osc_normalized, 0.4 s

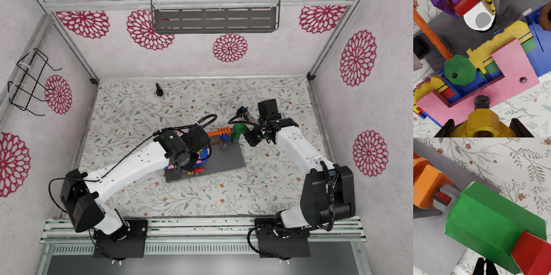R 353 -193 117, 35 32 -88, 67 -75 0, 0. L 230 60 153, 24 4 -97, -37 -92 -13, 51. Camera -42 -35 905, 44 1 -90, -1 -100 -2

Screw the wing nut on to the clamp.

[0.000, 0.000, 0.000, 0.000, 0.000, 0.000, 1.00, -0.001, 0.003, -0.005, 0.000, 0.000, 0.000, 0.78]
